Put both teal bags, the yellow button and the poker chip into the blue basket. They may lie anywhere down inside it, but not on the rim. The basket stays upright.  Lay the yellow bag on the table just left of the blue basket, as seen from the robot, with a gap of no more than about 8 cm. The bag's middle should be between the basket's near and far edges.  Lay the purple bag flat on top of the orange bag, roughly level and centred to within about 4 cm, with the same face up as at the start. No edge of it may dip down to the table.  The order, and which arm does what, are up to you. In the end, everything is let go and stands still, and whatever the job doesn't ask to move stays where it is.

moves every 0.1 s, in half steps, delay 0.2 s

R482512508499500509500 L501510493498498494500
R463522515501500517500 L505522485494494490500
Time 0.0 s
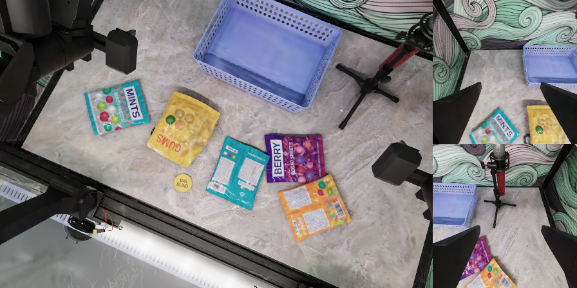C580 R592621267530567568592498461087 L452617327530563571592501461086

R443532524497500525493 L508532473491490482500
R435536527496500528493 L510538466486488477500
R413548536493502535492 L512554456482484473500
R398560542490504543500 L514562449480482467500
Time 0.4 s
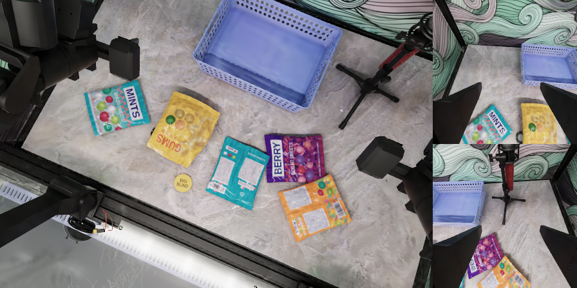C580 R585625270523570568592507461082 L453621324532564570593494464086

R385566546484506545490 L516572444476480462500
R386566545482510544500 L516576439473478461500
R385564547479514539491 L518578434471478460500
R387562547477516538500 L518580434469480463500
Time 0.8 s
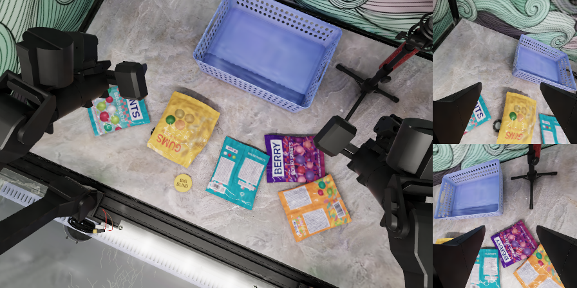C580 R563638279503580560584530456068 L456634312537566565592466481086

R385560547475518534491 L518580434468480464500
R387562547472522531495 L516580435468480464500
R387564547470524527491 L518580434467482466500
R389562546469528526500 L517578437465482469500
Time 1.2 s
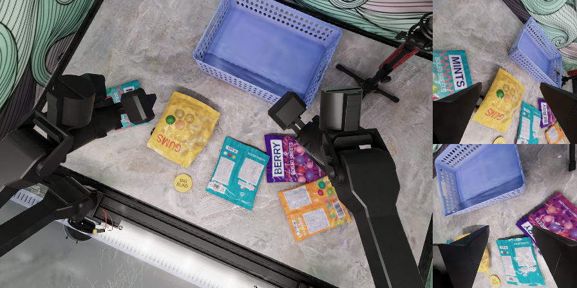C580 R540651288489588546569540440057 L459650299545569557582443505086

R389560546470530521491 L516574439467484473500
R391560545469532519500 L514570445469486476500
R408550538475528513493 L512558456475490480500
R426542531478524509500 L511550463479492485500
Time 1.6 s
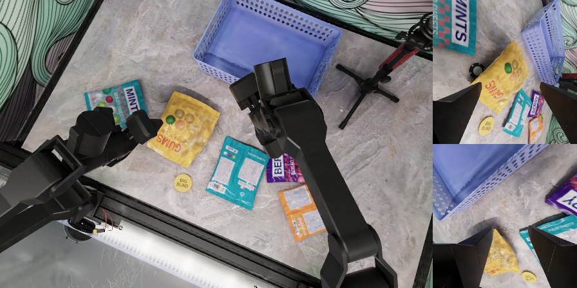C580 R518665297483594529549534420046 L462665286552571547567432530086

R443530524483518505500 L507538475485496491500
R452526520484516504500 L505528485491496495500
R472514510493510503500 L500512496
R491502504 L501504497
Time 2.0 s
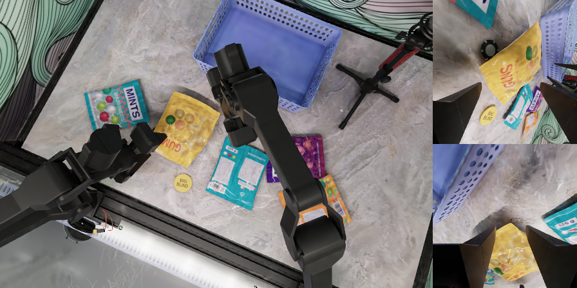C580 R504674303482597517534523409042 L463674279556572540559431542086

hold
R501496502
hold
hold
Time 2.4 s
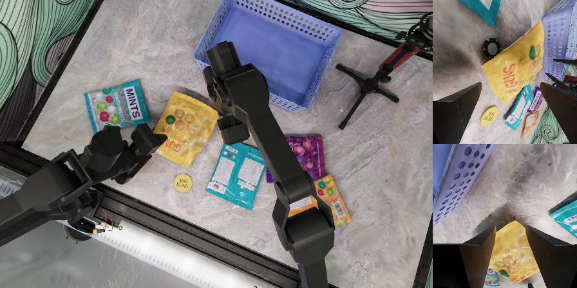C580 R501676304481597516530521407042 L463675279556572541558431543086

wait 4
R496512500497498497500 L507506501
R492524501494498496500 L515512505
R494546500489498494500 L515522505
R499560498484498492500 L509528505
R498552496489500494500 L509526507
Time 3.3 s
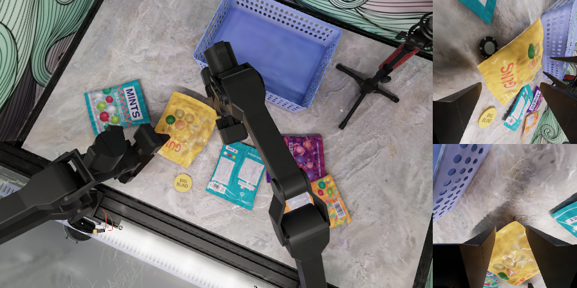C580 R500678304482598513532518407042 L465676279556572541558430542086

R498544496495500498500 L515518511
R497524497 L521510515
R497512499 L525504518
R497506497 L525494520501500497500
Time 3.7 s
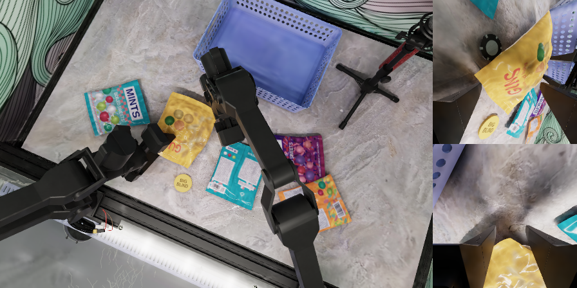C580 R500687303486599507533511406042 L467681281556572540559431542086

R495502498 L523488519504500494500
R494502496 L522478517506500489500
R493500494 L519472516510500487500
R493502494 L518468512511500485500
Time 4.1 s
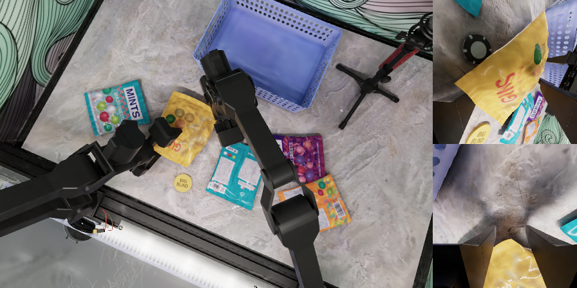C580 R500689303486599508532512406042 L472681285557571542557429542087

R493502494 L518466512511500485500
R496500495 L509478507507500491489
L502494499503500497489
R495500498 L497502499502500499479
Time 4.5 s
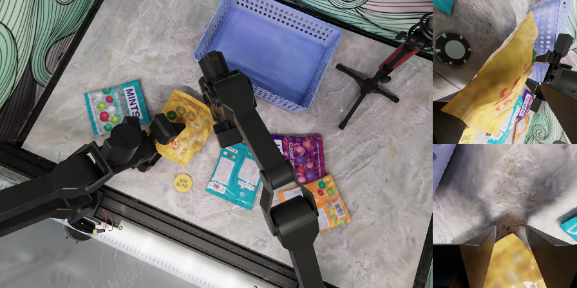C580 R499689302486599508532512406042 L475676287563563545551422537088

R495500498 L497506499500500500484
L497506497500500500471
L496508495500500500485
L495506498500500500470
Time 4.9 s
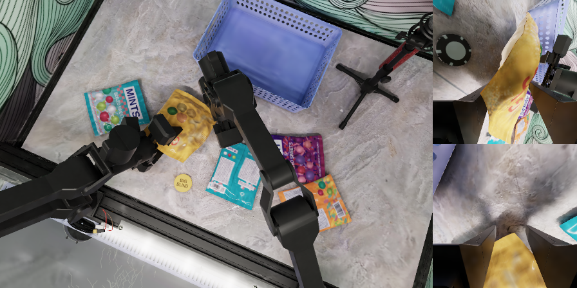C580 R499689302486599508532512406042 L475676287563562546550422537053

L494508496498500501478
L497508497498500501470
L497508497498500501471
R505484502 L497494497500500500463
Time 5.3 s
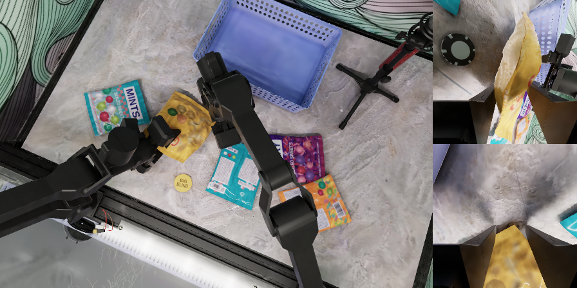C580 R498689302485599507533512406042 L474677286563562546550422537038

R505470502505500502500 L497482497500498500463
R507440506510500504500 L496462495500498500463
R507420506513502505500 L495444498
R508408508514502507500 L495438498
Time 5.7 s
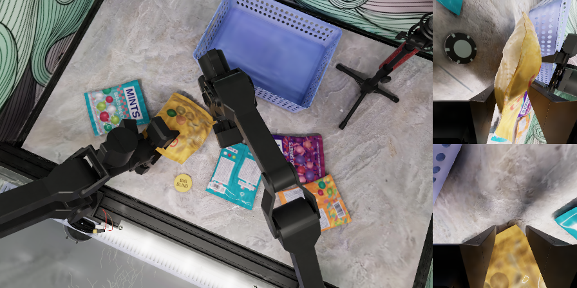C580 R499686302485599508532512406042 L474676285563563545551422537038

R508408510514500507500 L495438498
R506432508510500504500 L497452497
R504452505508500503500 L497466497
R501478502 L499482498
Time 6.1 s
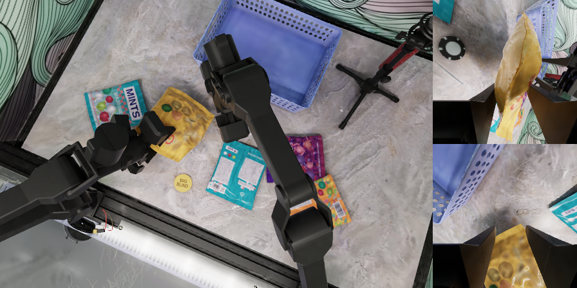C580 R500669304481597518531523408042 L473665285563563546550422537037

R500496500 L500492500
hold
hold
hold
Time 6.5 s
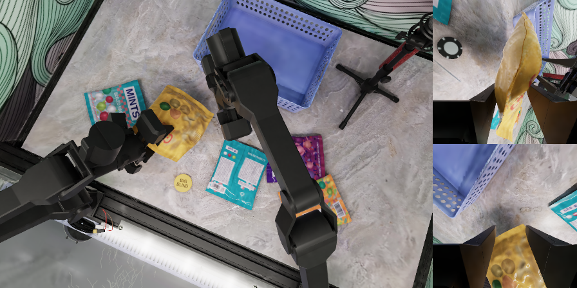C580 R501663305479596521530527409042 L472661285563563546550422537037

hold
R507504486498504501500 L495500513500496500490
R514508471494508502500 L491500525500490500490
R525516446491516504500 L476504557500476500490
R534516430490520506500 L468506580500468500490
R544524406486528508500 L456508609502460499490
R551526392483532507500 L451508622502456499490
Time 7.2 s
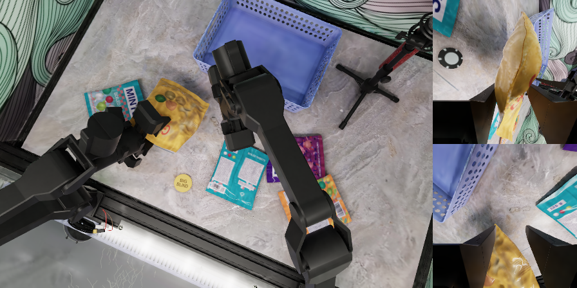C580 R504665297479596518523523406042 L469662292558563552546422543037

R556530384482536508500 L455510631502460499490
R555530382482536508500 L463510630500466500490
R555528382482538508506 L481512633502474499490
R556530384482540508506 L497514633502480499490
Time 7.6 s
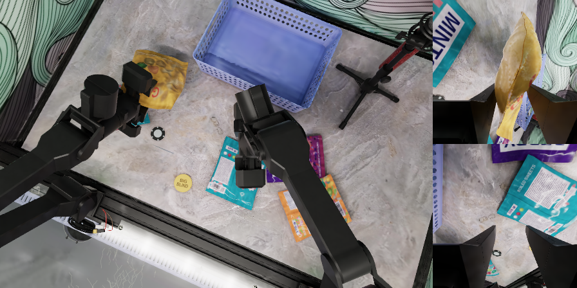C580 R515669275478597513500513401042 L460664317540562567532422553037

R548524400485534506505 L516516634502488499490
R541520416486530503500 L530518630
R528514441490522502500 L537518627
R521512457494516502500 L537518627500498500490
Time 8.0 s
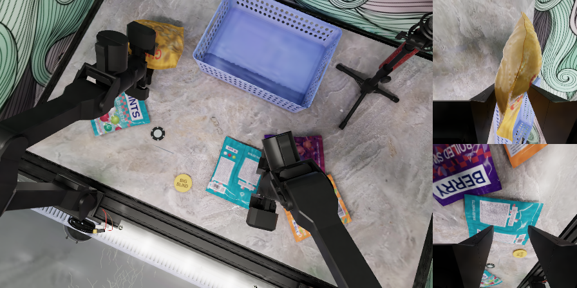C580 R525674253477597508475501403048 L461668343532562572525421556037

R511504478496508502500 L532526604
R503502492 L524536579
L512538540
L503534514
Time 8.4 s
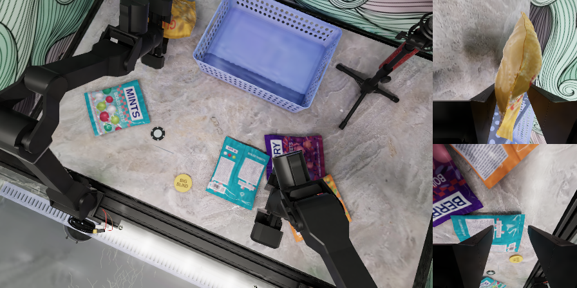C580 R528675246477597506465497406048 L469674366532562572524421557037

L500520500
L499514498496498502490
L498510496493498503490
L498510496491500504490
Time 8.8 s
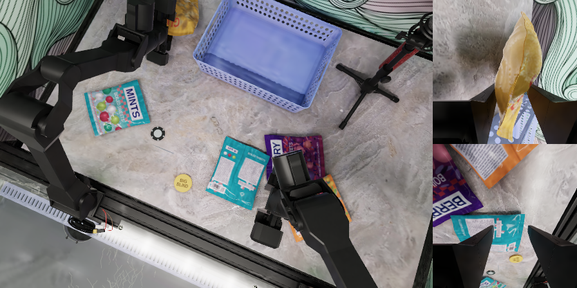C580 R528675246477597506465497406048 L470678370532561573524420556037

L498512494491500504514
L498512494491500504506
L496514495491500504523
L498512496493500503512
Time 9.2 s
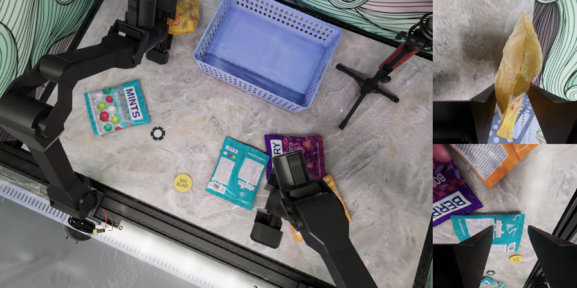C580 R528675246477597505465497406048 L470678370531564571525423559042

L498510496493500503524
L497502499493500503514
L499504498494500502517
L500502500496500502506
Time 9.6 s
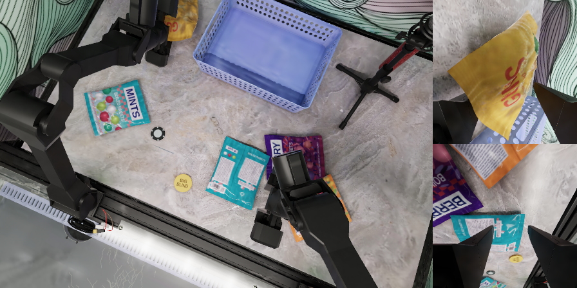C580 R528675246477597505465497406048 L469680369529568567527427563068

hold
hold
hold
hold
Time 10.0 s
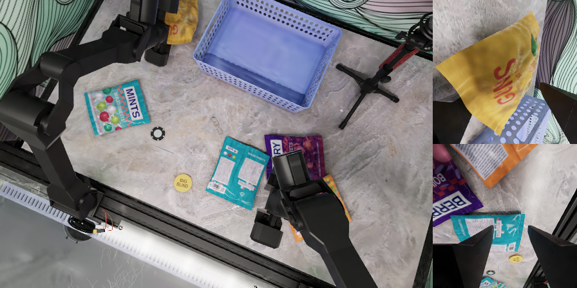C580 R528675246477597506465497406048 L469680368528571565528429565085

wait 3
L495498489
L489496479
L484494446494500502500
L481490421489502505500
L484500394476506510493
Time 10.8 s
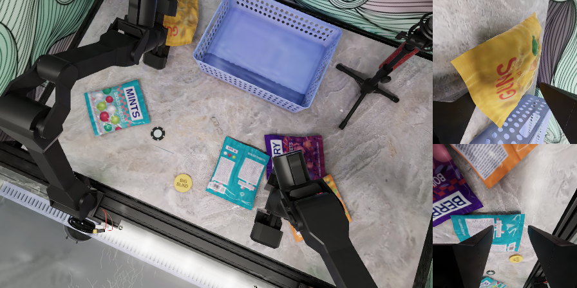C580 R528675246477597506465497406048 L468680365528571564528430566085

L488508377466508516493
L490512366460512519494
L490514366458514519500
L490514366459514521492
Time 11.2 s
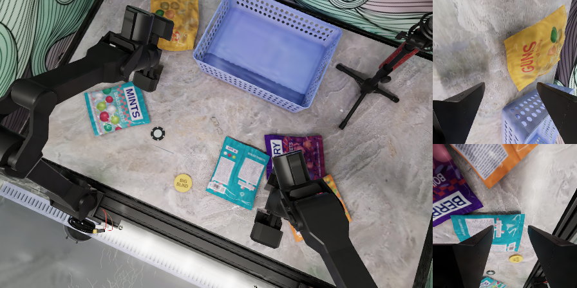C580 R528675246477597505465497406048 L464679343524584549537445575076

L490510366460516523500
L488510366462520524492
L487510369462522524500
L489510385468520522493
